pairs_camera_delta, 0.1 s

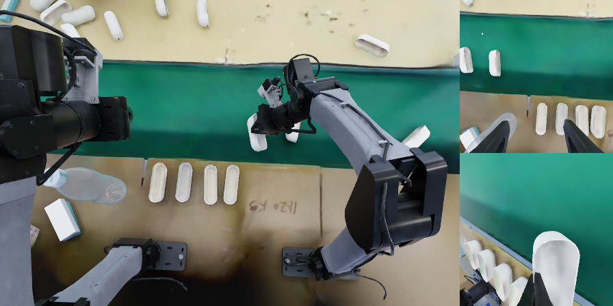R 70 -68 674, -58 21 79, 81 7 58, 0. L -217 -69 439, -2 -23 97, 100 -2 1, 59. Camera 702, 0 -27 -96

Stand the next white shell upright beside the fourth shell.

R: position x=-1 y=+52 z=-26 rotation rx=+2.4 ry=+15.3 rz=+0.4 | L: position x=+0 y=+0 z=+0 rotation rx=-0.1 ry=+0.0 rz=+0.0 grip=+1
